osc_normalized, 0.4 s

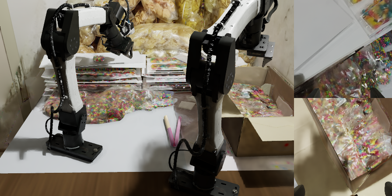R 275 -277 319, 48 -2 -88, -2 -100 2, 94. L 402 229 227, 59 -6 -81, -13 -99 -2, 58. Camera -629 -319 642, 81 35 -48, 40 -92 0

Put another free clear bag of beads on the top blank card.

[0.000, 0.000, 0.000, 0.000, 0.000, 0.000, -1.00, 0.041, -0.508, -0.281, 0.032, -0.003, -0.758, -0.31]
